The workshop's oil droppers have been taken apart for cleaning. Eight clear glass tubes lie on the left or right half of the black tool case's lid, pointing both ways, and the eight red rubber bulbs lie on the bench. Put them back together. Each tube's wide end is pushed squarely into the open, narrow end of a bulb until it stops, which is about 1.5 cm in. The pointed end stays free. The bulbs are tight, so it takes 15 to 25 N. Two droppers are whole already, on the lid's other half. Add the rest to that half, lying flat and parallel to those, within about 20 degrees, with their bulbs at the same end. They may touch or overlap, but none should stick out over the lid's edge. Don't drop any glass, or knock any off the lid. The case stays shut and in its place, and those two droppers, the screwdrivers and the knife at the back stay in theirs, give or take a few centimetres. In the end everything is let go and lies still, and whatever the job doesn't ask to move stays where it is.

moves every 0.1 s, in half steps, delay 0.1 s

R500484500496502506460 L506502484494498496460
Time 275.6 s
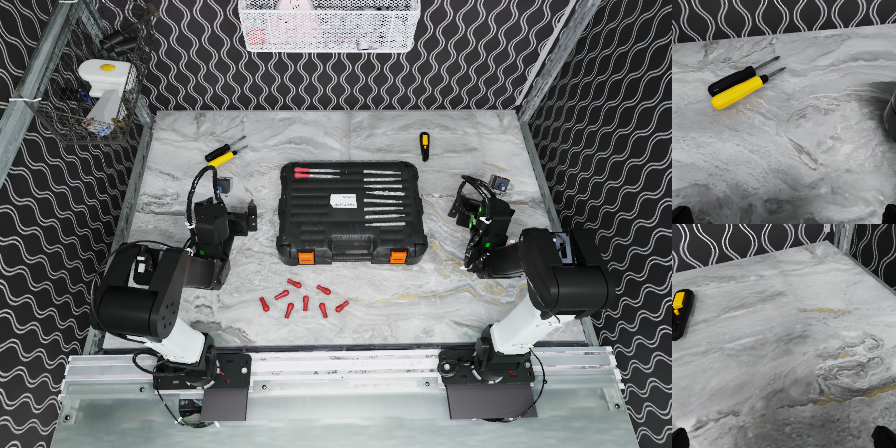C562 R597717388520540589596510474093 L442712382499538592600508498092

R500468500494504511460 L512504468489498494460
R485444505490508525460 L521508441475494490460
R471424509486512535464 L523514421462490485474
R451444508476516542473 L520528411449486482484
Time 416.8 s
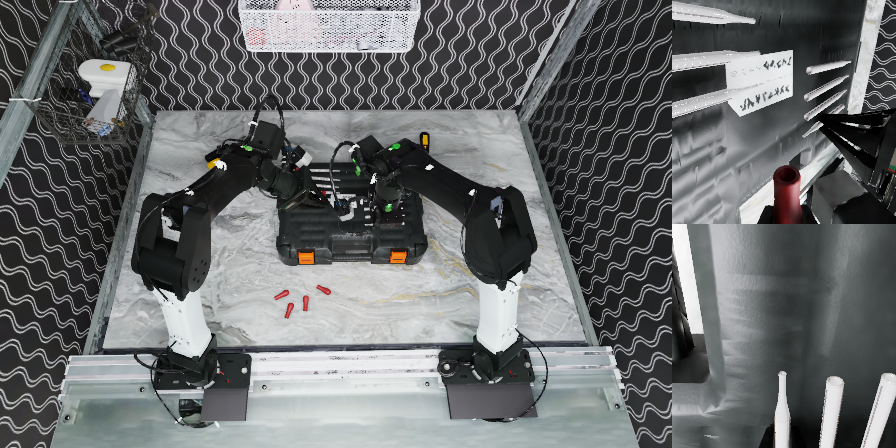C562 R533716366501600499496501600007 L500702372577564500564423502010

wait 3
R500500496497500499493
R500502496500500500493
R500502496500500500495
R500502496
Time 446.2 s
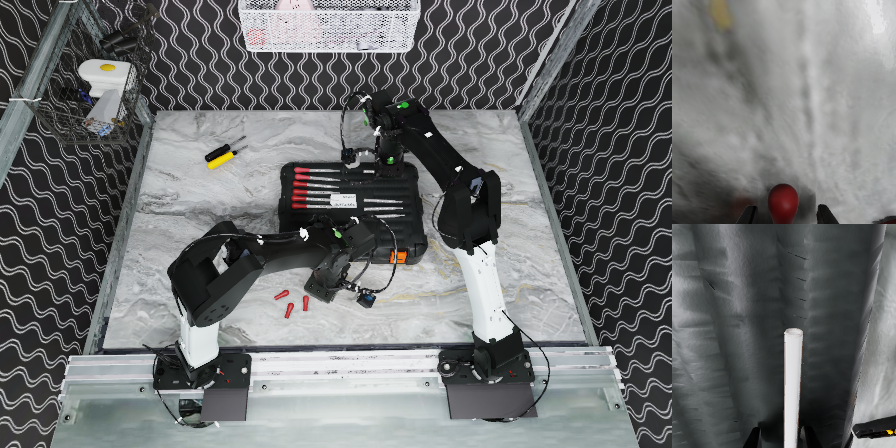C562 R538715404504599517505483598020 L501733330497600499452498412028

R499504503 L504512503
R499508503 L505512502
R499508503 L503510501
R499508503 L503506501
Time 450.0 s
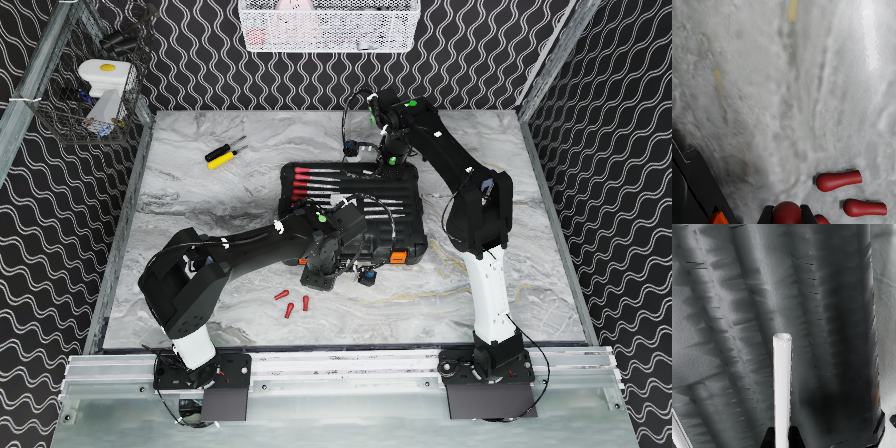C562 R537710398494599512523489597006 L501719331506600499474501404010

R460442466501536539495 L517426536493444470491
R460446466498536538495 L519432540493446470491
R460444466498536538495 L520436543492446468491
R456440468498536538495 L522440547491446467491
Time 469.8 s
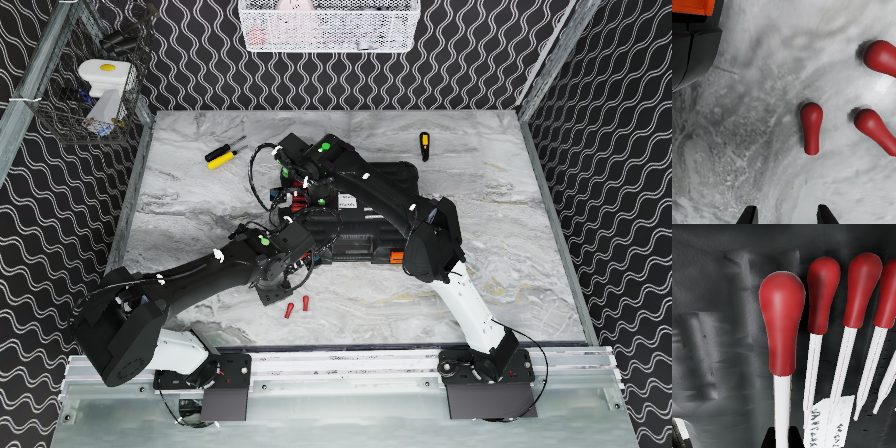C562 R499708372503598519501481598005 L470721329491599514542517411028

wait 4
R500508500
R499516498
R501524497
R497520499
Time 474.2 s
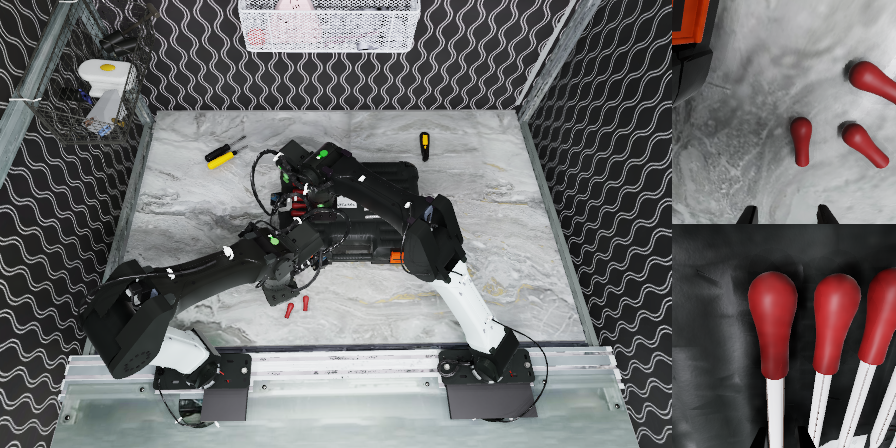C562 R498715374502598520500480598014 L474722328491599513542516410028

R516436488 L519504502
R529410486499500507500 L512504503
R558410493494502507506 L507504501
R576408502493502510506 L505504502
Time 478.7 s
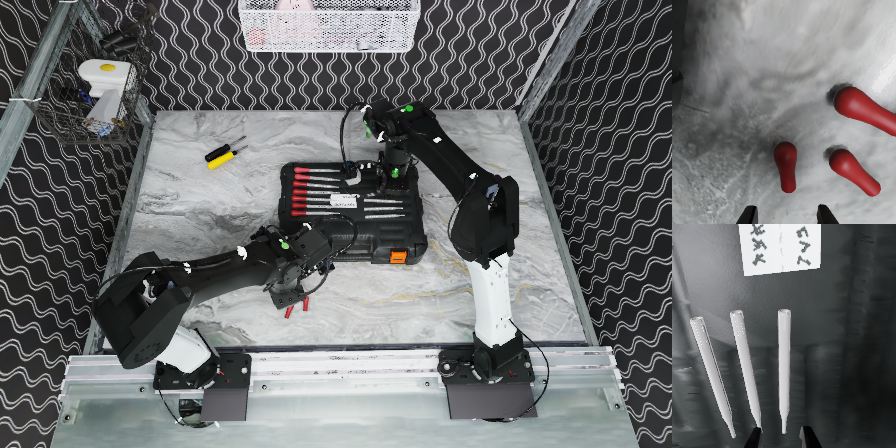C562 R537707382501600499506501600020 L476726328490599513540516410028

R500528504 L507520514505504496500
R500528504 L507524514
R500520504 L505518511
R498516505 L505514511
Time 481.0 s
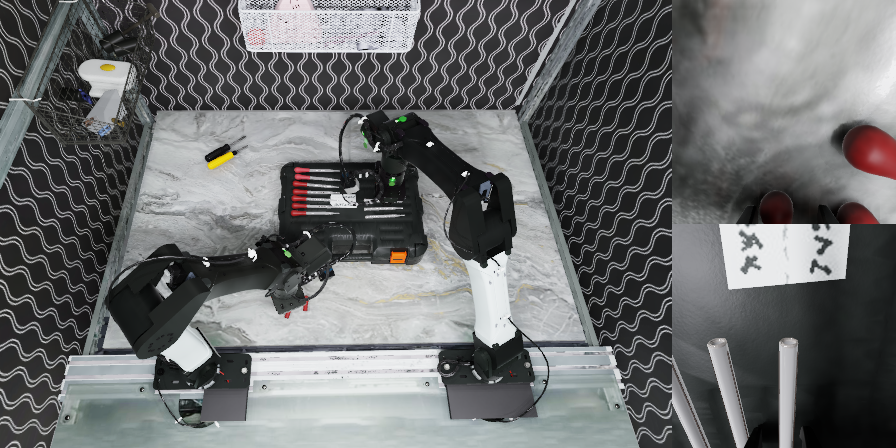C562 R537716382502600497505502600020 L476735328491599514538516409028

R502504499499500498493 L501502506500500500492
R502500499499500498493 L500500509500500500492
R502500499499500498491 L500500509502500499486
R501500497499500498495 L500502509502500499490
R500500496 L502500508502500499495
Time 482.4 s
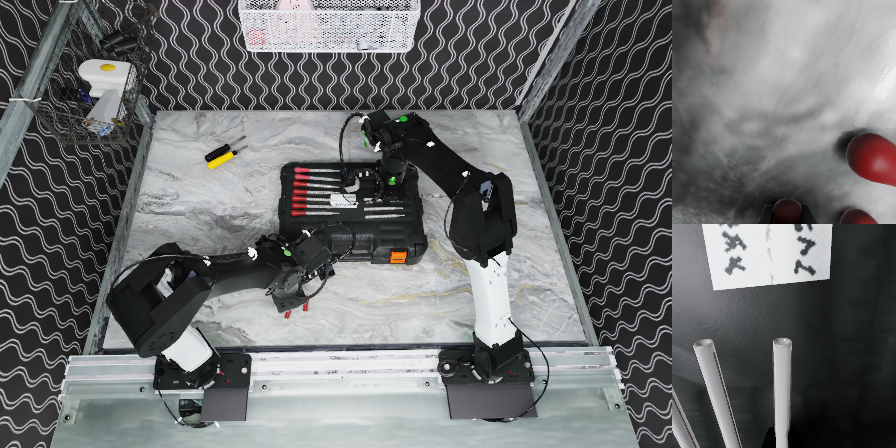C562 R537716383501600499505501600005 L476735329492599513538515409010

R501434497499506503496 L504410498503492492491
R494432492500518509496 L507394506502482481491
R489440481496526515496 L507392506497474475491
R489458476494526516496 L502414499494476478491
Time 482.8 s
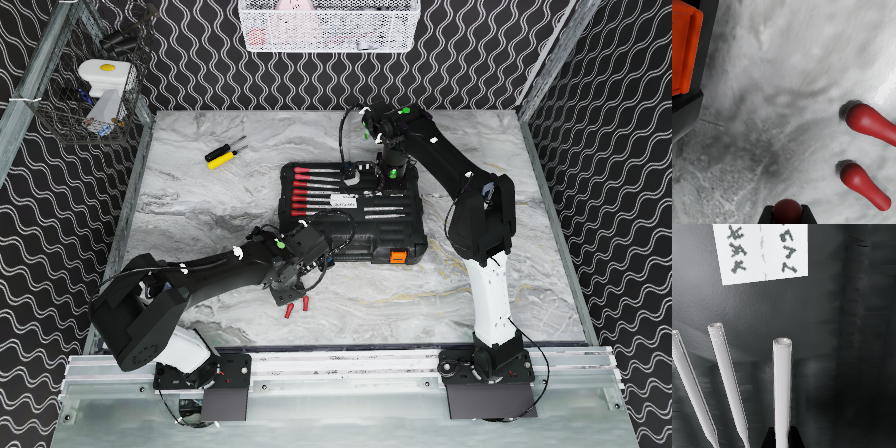C562 R537710384500600499508501600005 L477724331496599516543516411010

R483456473496532520496 L509420505490474474491
R477452469497540526496 L518422514489472468491
R472446469498546529496 L527422534488466461491
R462440476503548534496 L538424544489466457491
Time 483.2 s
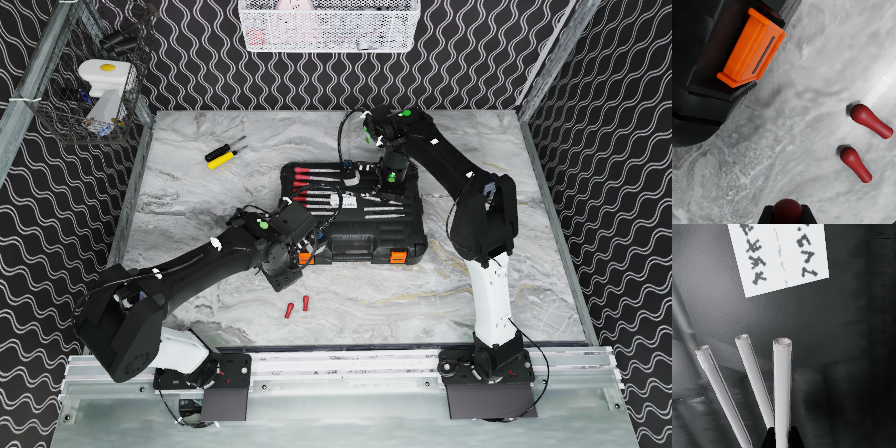C562 R535710379495600493522508597005 L477713335505599514557508418010

R458442482504550536496 L544438548486466456491
R457446485502550537496 L550452550484468457491
R458448486500550538496 L552464549481468456491
R456448487498550538496 L555464551481468454491
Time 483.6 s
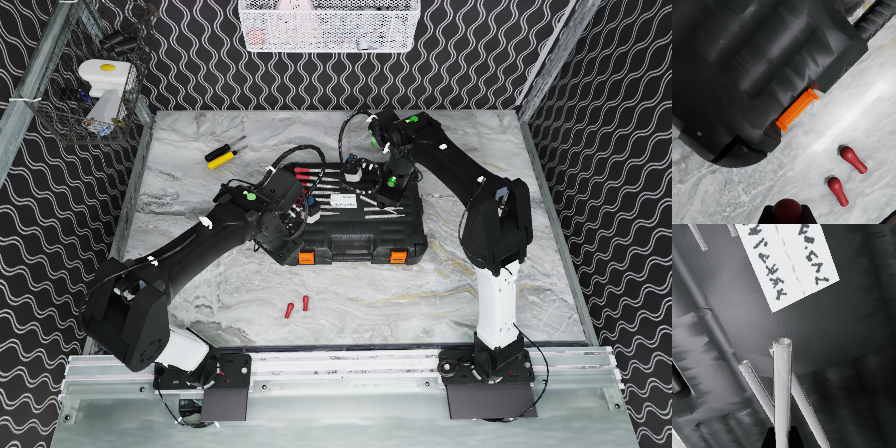C562 R532709374483598492543515589005 L480707344520597511572493431010

R456444487497550537496 L557462560482468453491
R455440488495548537496 L559458565482468453491
R456440487494548538496 L562458566482468451491
R457440485494548538496 L563458568482468451491
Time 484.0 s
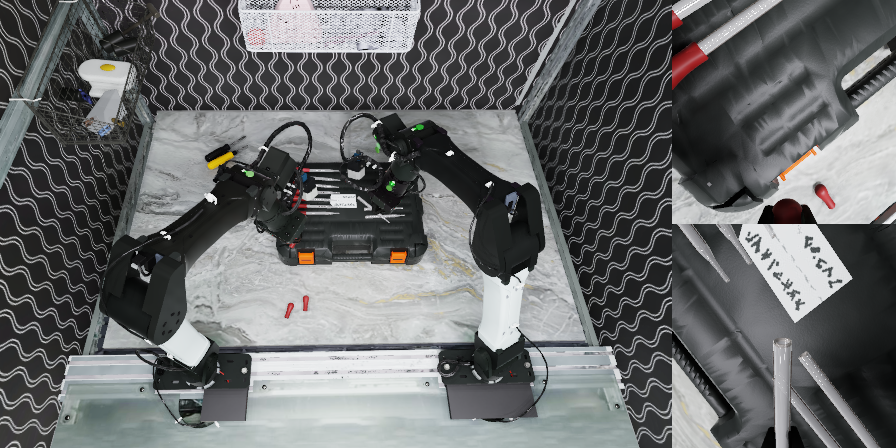C562 R529708370470595491560526576005 L485706354535593506580473446010

R458440482491546537496 L561460569480468452491
R457438483491546537496 L562460570480470452491
R454440482489544538496 L560460571478472453491
R453442480487544539496 L560460571479474455491
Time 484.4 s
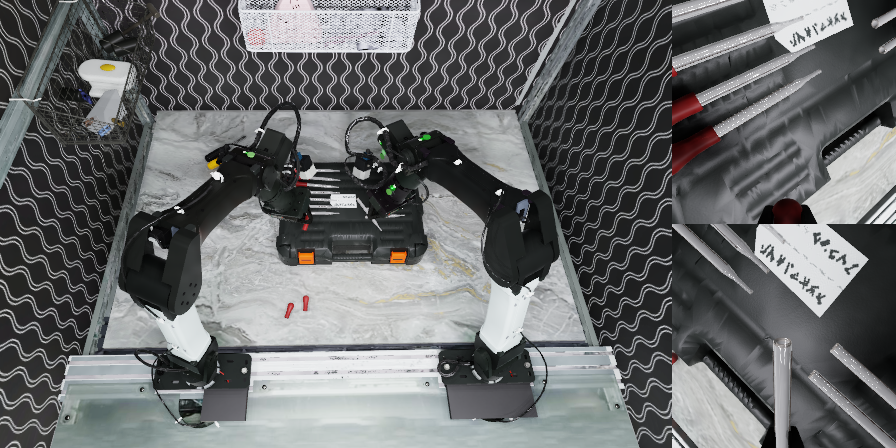C562 R526707366458590491572539557005 L491705365551586504581454465010

R451446481486542540496 L558462568478476457491
R450448484486540540496 L557462564479478459491
R448446487486538540496 L554464559480482463491
R447440490486538540496 L553466557483484464491
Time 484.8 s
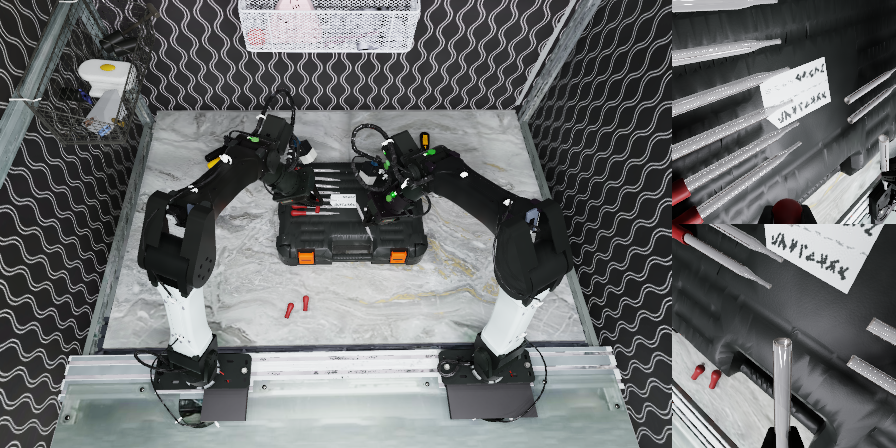C562 R522707360446584491577553535005 L497705376563578503577438482010

R444436493484538541496 L554470550485486467491
R444434493481536540496 L554474545486488471491
R441436497483534539496 L553478533488492475491
R440440499484530536496 L553482524492494477491
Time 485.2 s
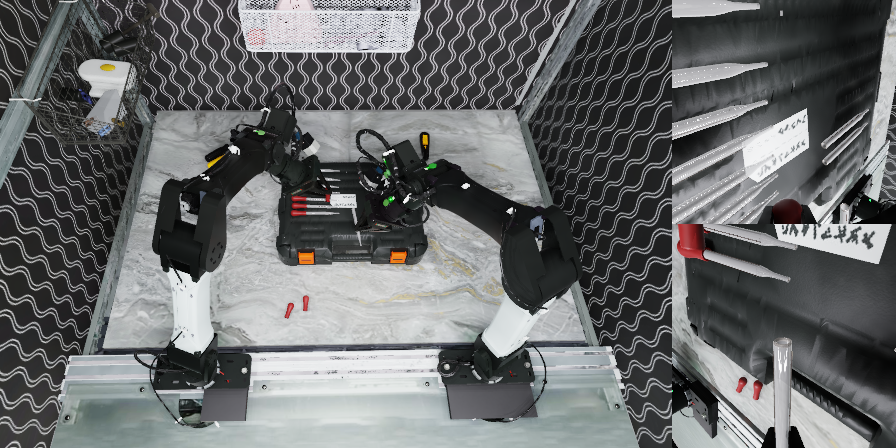C562 R517706357435576492575565512005 L502706384571571502571430494010

R449450513492522530496 L546486509496498482491
R457456527499514527496 L541484503499500485491
R467462533506508522496 L539484497500502487491
R475468527506502517496 L532488494499504489491
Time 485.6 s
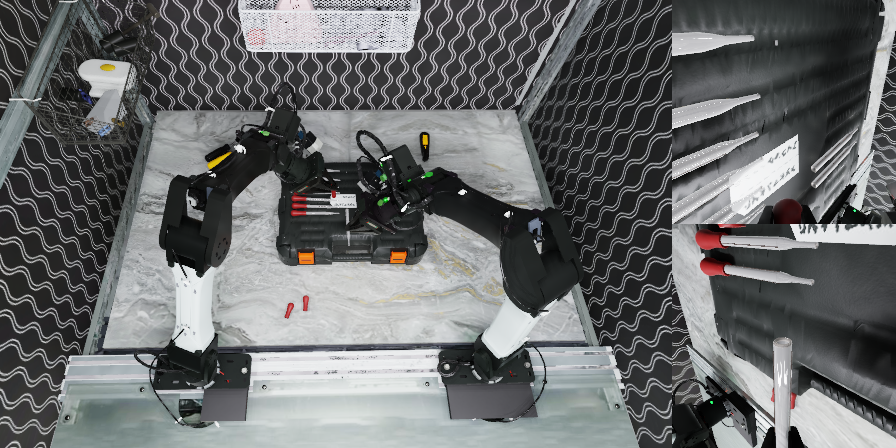C562 R512705357428569494570572498005 L506707387574568503568426499010

R480478523506500513496 L526490490498504490491
R483480521508500512496 L522490490498504492491
R482478524510500511496 L521488488498504492491
R484476523510500511496 L521488488498506492491
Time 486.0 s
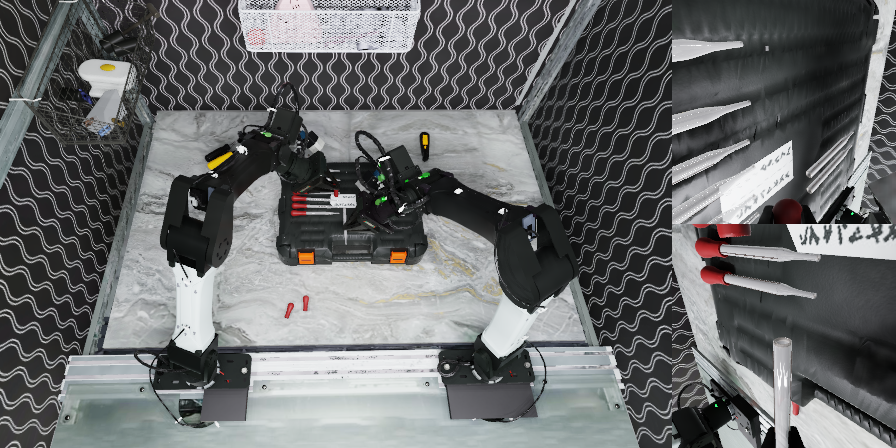C562 R511707358427568494568573497005 L507707387574567504567426499010

R486482522510500511496 L521486488498506492491
R486482522510500511496 L518486492499504494491
R487478519510500511496 L511490495
R488476517507498510496 L504492500
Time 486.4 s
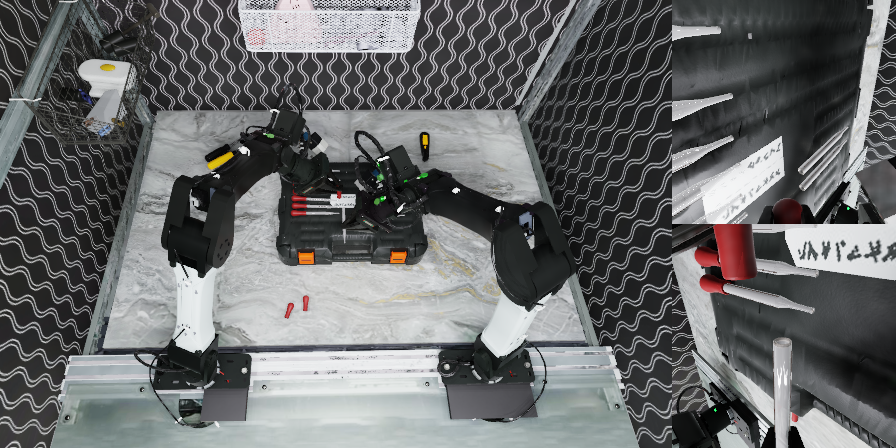C562 R510708360427568494568573497005 L509707386576565502565424498010

R489476514507498510496 L501494502
R489474514507498510496 L499494503
R488472512509498509496 L499496503
R488470512509498509496 L498496501
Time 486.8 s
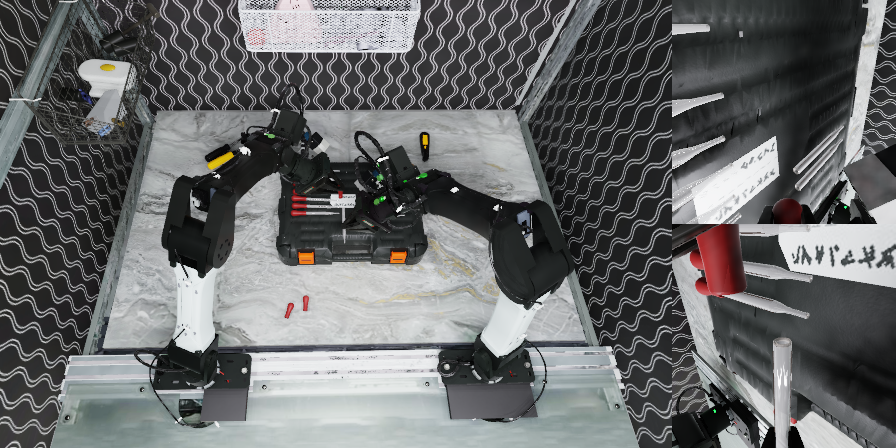C562 R510709360427568494568573497005 L509706386576565502565424499010

R490472511509498509496 L498496501
R490472511508500507496 L498496501
R493476510507500506496 L498496501
R495482509506500504496 L498496501
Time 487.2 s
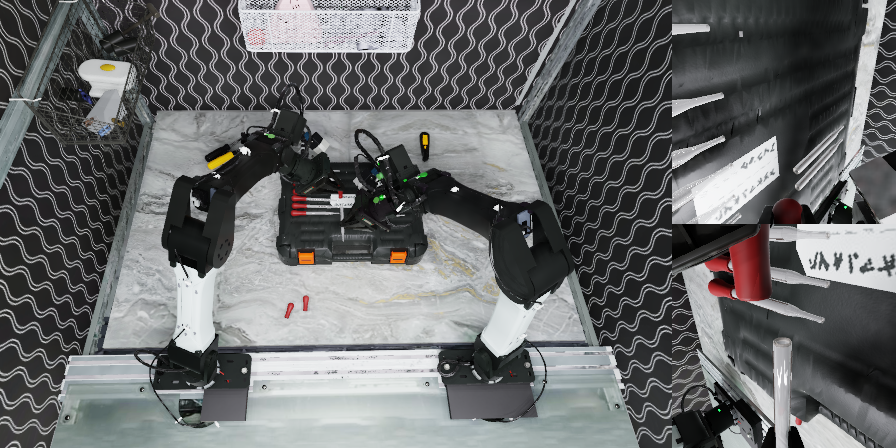C562 R509707361425566494566575498005 L509706386576565502565424499010

R499488503 L500496500
R500490500 L500496500
R502492499 L500496500
R502494499 L498496501
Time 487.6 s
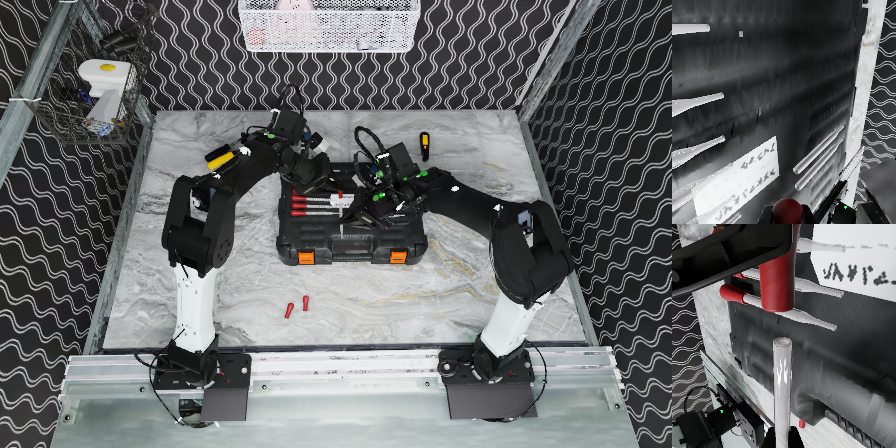C562 R508706362424565495565576499005 L509706386576565502565424499010

R502494499
hold
hold
hold
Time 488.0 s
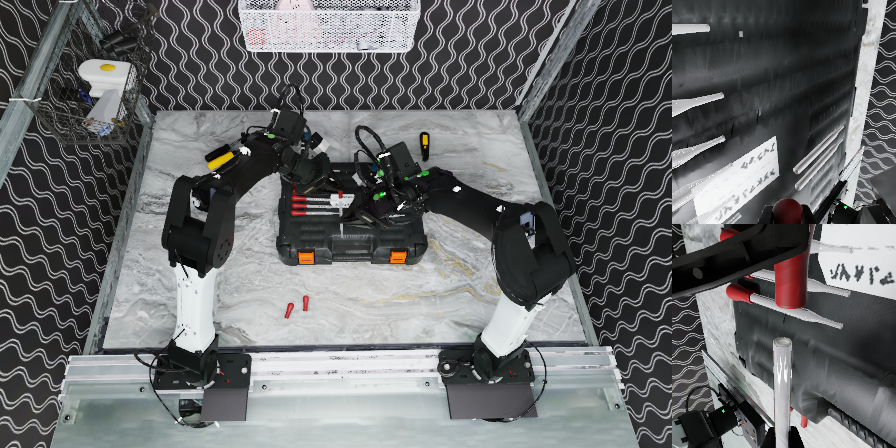C562 R508705362424565496565576500005 L509706386576565502565424499010

hold
hold
hold
hold
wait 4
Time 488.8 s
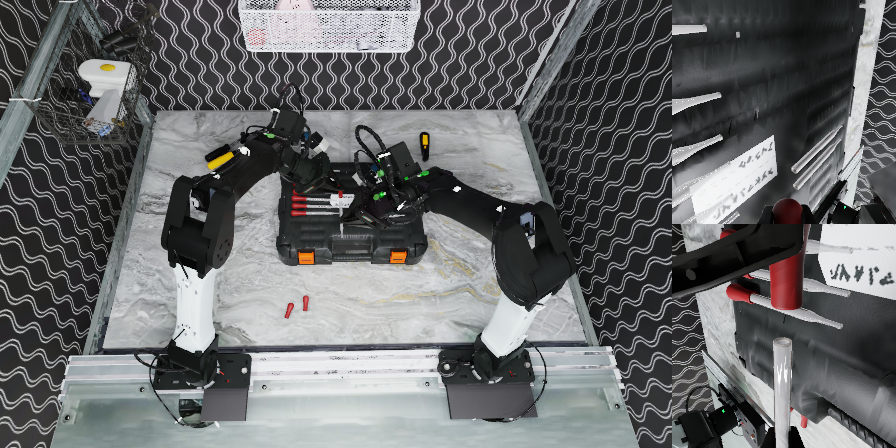C562 R508705362424565496565576500005 L509706386576564502564424498010

hold
R502502504
R500504509
R500502513
R499504516
R498508514
R498516510
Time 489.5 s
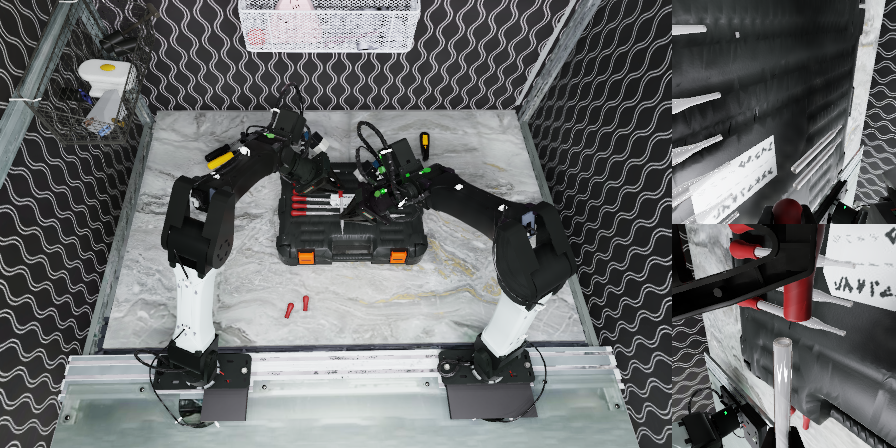C562 R509703363423564497564577501005 L509706386576564502564424498010

R498520505
R497524504495498498496
R497526504494498496496
R497524504495498498496
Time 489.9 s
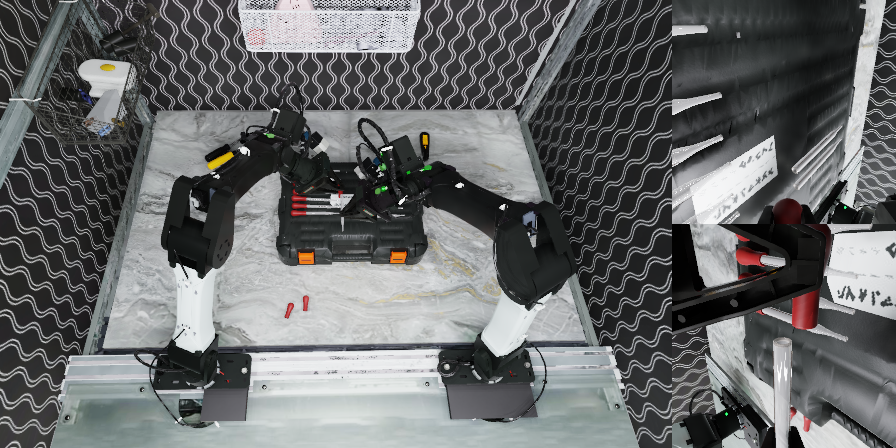C562 R509702365423564498564577501005 L509706386576565502565424498010

R496524502495498498496
R498522501495500498496
R498518501
R498510501
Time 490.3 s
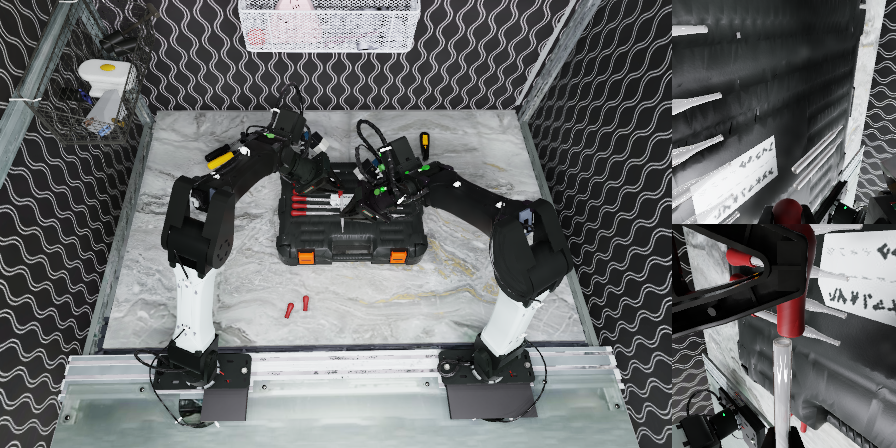C562 R509704365424565497565576500005 L509706386576565502565424498010

R498504501
hold
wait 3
R497500504
R498500505
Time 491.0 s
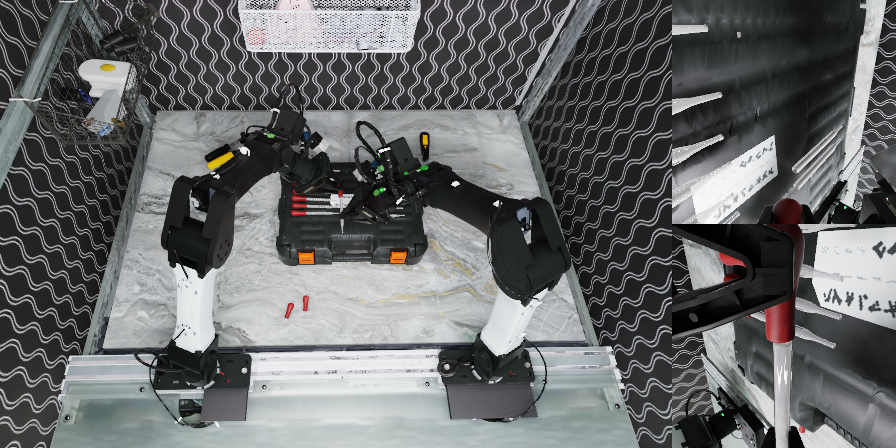C562 R509705365424565496565576500005 L509706386576565502565424498010

R498500505
R499498507
R499496507
R499496507
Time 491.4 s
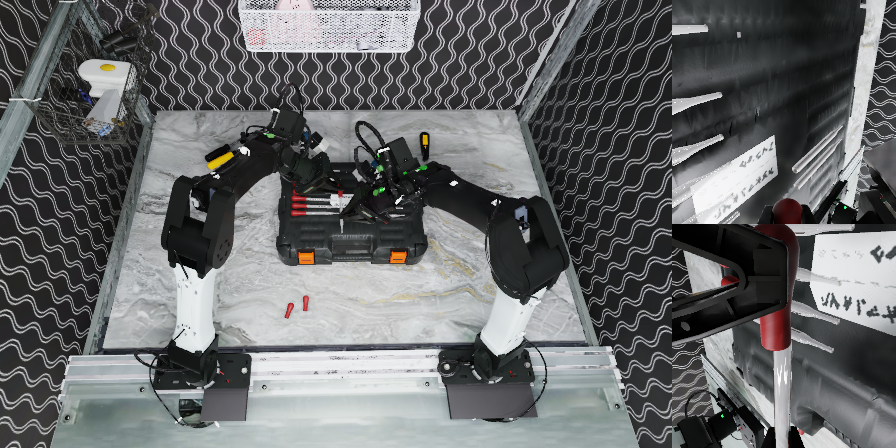C562 R508706365424565496565576500005 L509706386576565502565424498010

R500496504
R501496502
R501496502
R501496502
R501496502
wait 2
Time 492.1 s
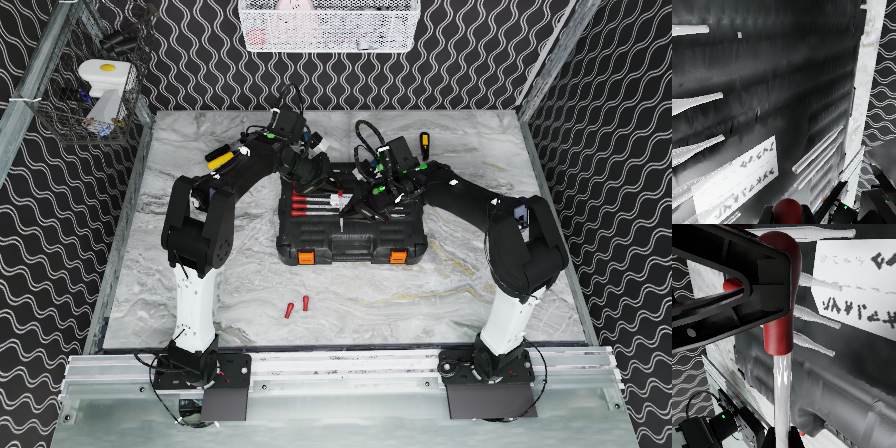C562 R508705366424565496565576500005 L509706386576565502565424498010

hold
hold
R501498511 L502500495
R500500518 L501500493
R500502518 L500500491
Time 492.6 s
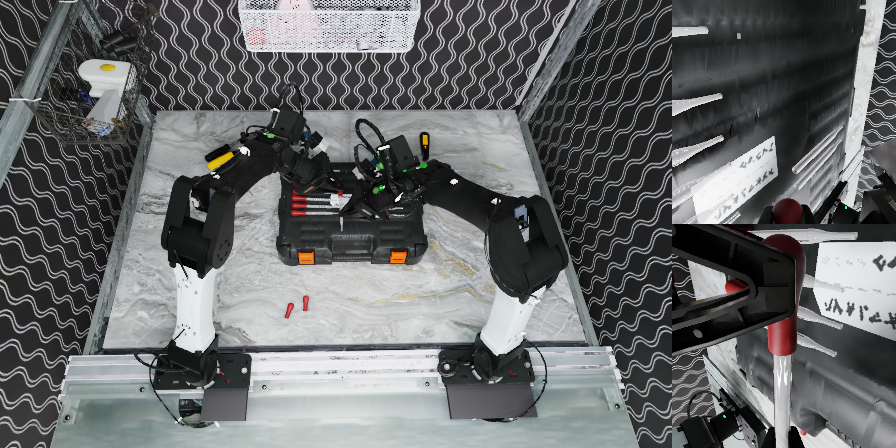C562 R508705366424565496565576499005 L509706386576565503565424498010

R500502520 L499502485495500498491
R501504522506500499496 L501504478490502498491
R501504526508500498496 L503504474490502498491
R503504525510500498496 L503504474488502499491
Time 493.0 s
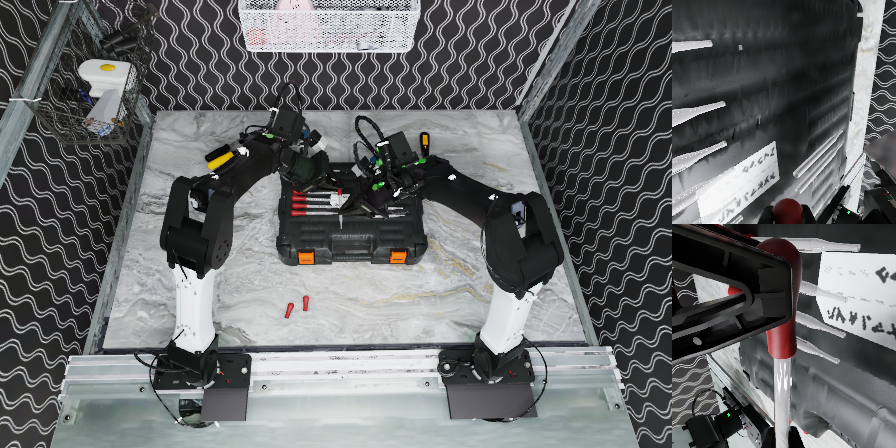C562 R508705367423564494564577498005 L509705387576565505565424497010

R502504523510502498496 L504502471488502499491
R504504522511502499496 L506502471488504497491
R502502523511502499496 L506502471488504497491
R502504523511502499496 L506502471488504497491
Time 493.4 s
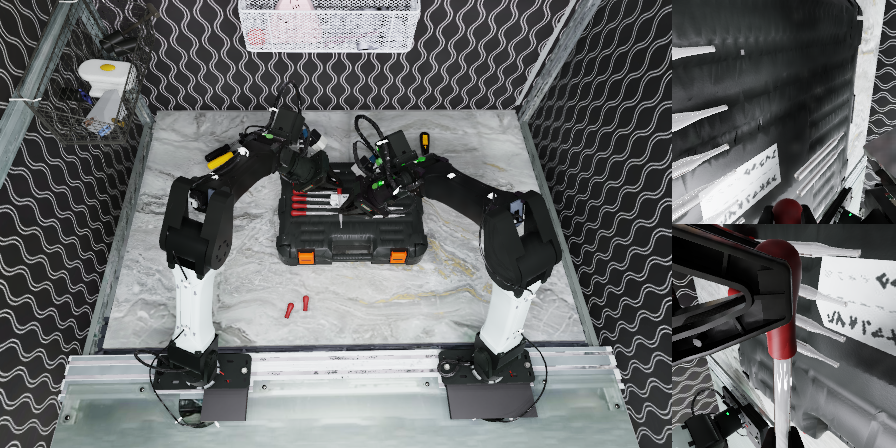C562 R508705368423564493564577499005 L509705387576565506565424496010

R502504523510504498496 L506502471488504497491
R502502523510504498496 L506502471488504497491
R502500523510504498496 L507500472488504497491
R503500525511504499496 L507500472488504497491
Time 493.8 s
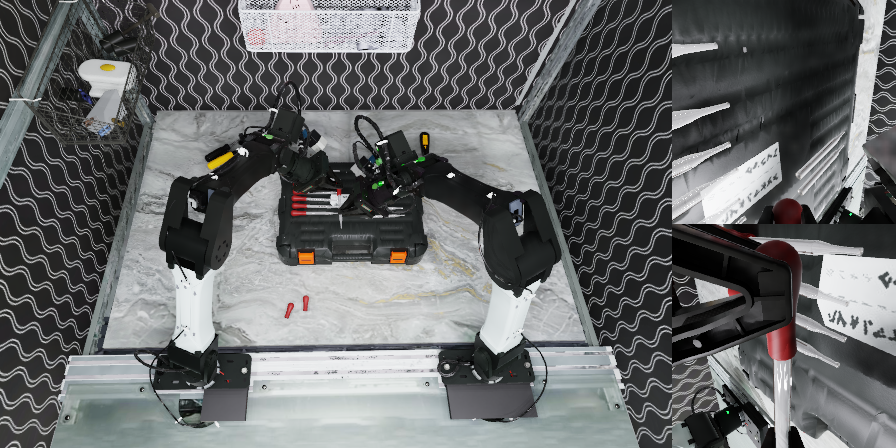C562 R508705368423564493564577499005 L508706387576565506565424496010

R503500525510504498496 L507500472488504497491
R501500526510504498496 L507500472488504497491
R501498526511506499496 L508500474488504497491
R503498525511506499496 L508498474488504497491
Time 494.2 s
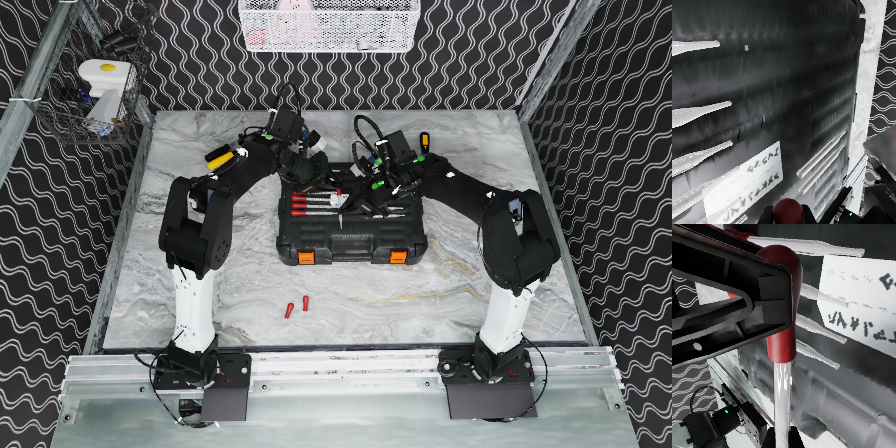C562 R508705368423564492564577500005 L508706387576565505565424496010

R503498525511506499496 L508498474488504497491
R503498525511506499496 L508498474488504497491
R502498523511506499496 L508500474489504496491
R502498523510506498496 L509498476489504496491
R502500523510506498496 L509500476489504496491
R502500523510506498496 L509500476489504496491
R504498522508506498496 L509498476489504496491
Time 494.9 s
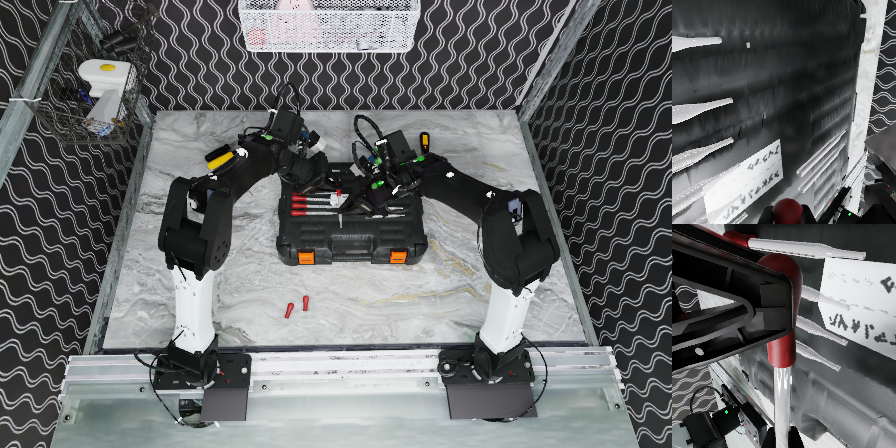C562 R508705368423564492564577500005 L508706387576565505565424497010

R504498522508506498496 L510500478489504496491
R504500522508506498496 L510500478489504496491
R504500522508506498496 L510498478490504498491
R504500522508506498496 L508500479492506497491
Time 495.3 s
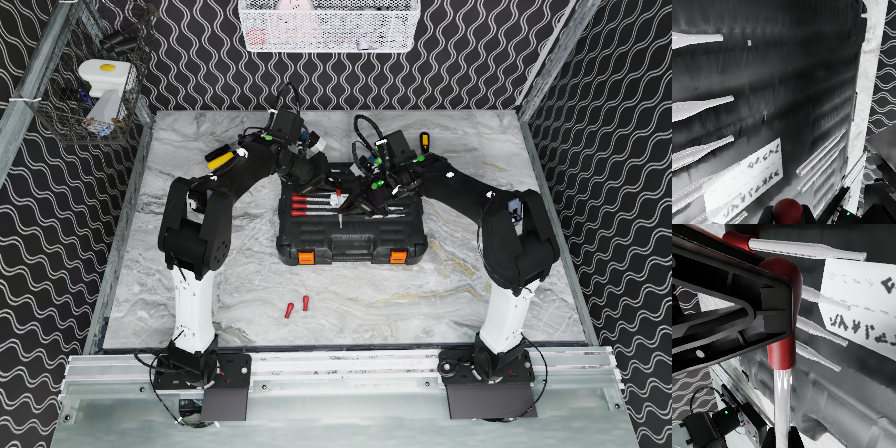C562 R508705368423564492564577500005 L508706386576565505565424498010

R504500522508506498496 L509500481492506497491
R504500522508506498496 L509498481492506497491
R504500522508506498496 L509498481492506497491
R504500522508506498496 L509498481492506497491
R504500522508506498496 L509498481492506497491
R504500522508506498496 L509498482494506496491
R504498522508506498496 L509498482494506496491
R504500522508506498496 L509498482494506496491
R504500522508506498496 L509498482494504496491
R504500522508506498496 L509498482494504496491
R504500522508506498496 L509498482494504496491
R504498522508506498496 L510498484494506496491
R504500522508506498496 L508498485494506496491
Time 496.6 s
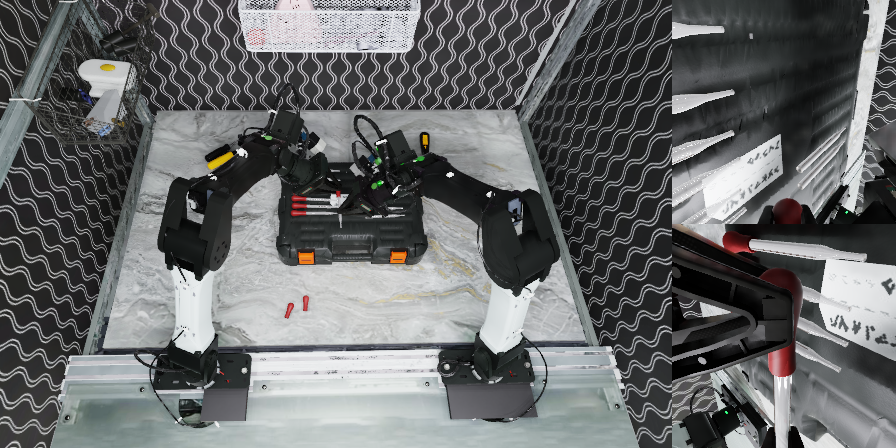C562 R507705368423564492564577500005 L508706386576565504565424499010

R504500522508506498496 L508498485494506496491
R504498522508506498496 L508498485494506496491
R504500522508506498496 L508498485494506496491
R504500522508506498496 L509498487495506498491
R504500522508506498496 L509498487495506498491
R504500522508506498496 L509498487496506497491
R504498522508506498496 L509498487496506497491
R504498522508506498496 L509498487496506497491
R504500522508506498496 L509498487496506497491
R503500521508506498496 L509498487496504497491
R503498521508506498496 L509498487496504497491
R503498521508506498496 L509498487496504497491
R503498521508506498496 L509498487496504497491
R504500509504506498496 L509498496498504496514
R504498498501506497496 L508498503503504496511
R504500498 L508498503503504496508
R499500470489498501496 L497500532516498501500
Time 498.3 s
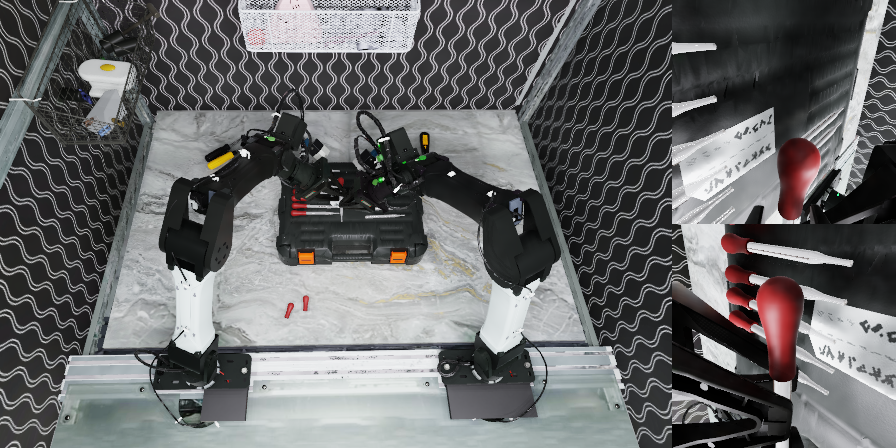C562 R508705373424565500565576503005 L510706381577564497564423503020

R494500459486494502496 L478490543519496502500
R492498455486494502496 L467480542519496502500
R492494455495488498496 L444466531520496506500
R492490455501482493496 L429450522525496510500
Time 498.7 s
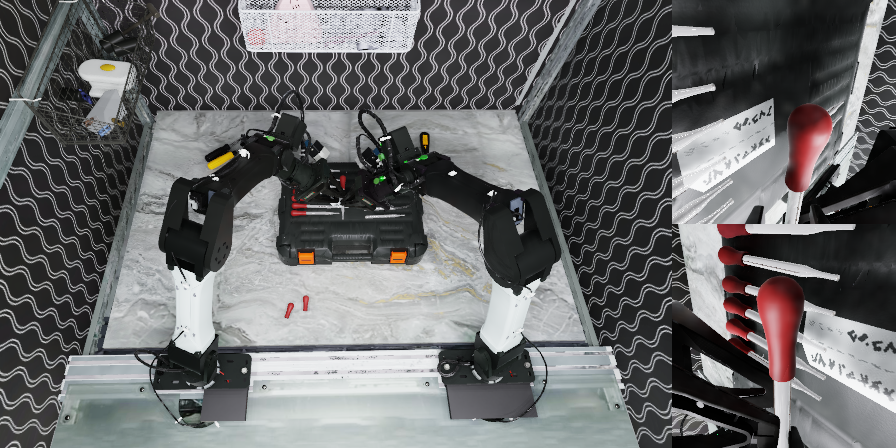C562 R509706375425566502566575502005 L509705379577564494564423504020

R496488458508478489496 L428456503533496518508
R493482452511472486496 L430480491538496524508
R493482448512470483496 L432508481538494533505
R493486443511468481496 L436528486538494539500
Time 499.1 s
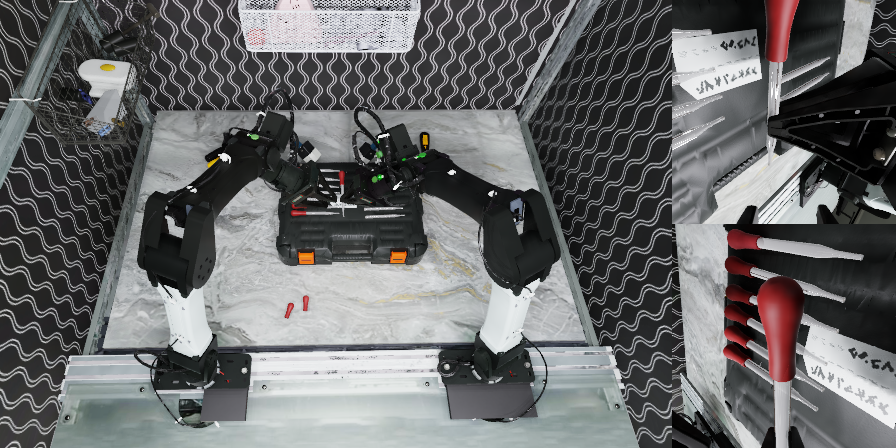C562 R509704377428569506569571514005 L502696368575565493565424500027

R497490442509468481496 L442534490543494544500
R497490442506468480496 L447532496545494545500
R497492442508468479496 L448530498546494547500
R496498440507466477496 L445528501549494548500
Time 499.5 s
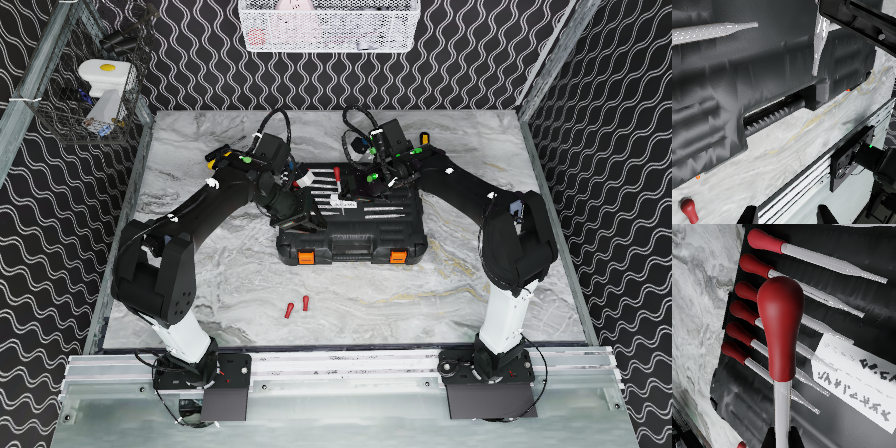C562 R508702377433574509573562530005 L497699353565575493575434493027

R497504437502468477496 L448526511545492545500
R498506439503466474496 L447526509546492547500
R499510441503466474496 L447524509547492549500
R501516440500468476496 L450522517544490546500
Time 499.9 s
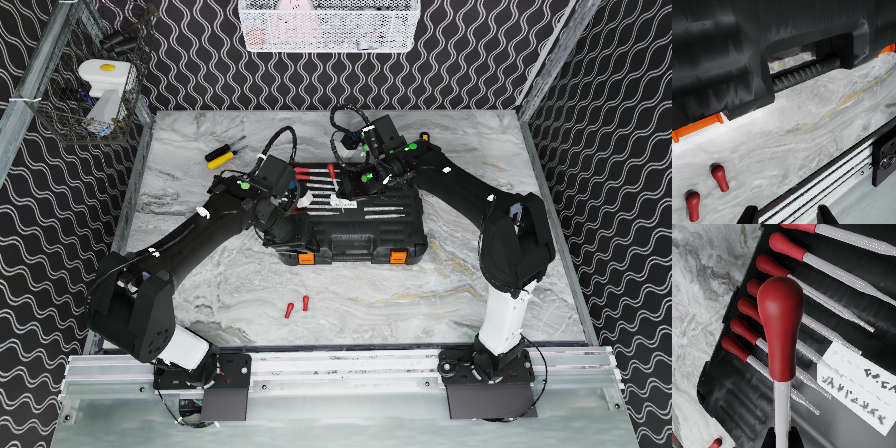C562 R507699377439578512574550546005 L493701341552585498584448482027

R500524438498468472496 L451518514544488546500
R500528438497466470496 L451518514544486546500
R499526441496468473496 L453518513542486542500
R501524440496466473496 L453522513542484542500
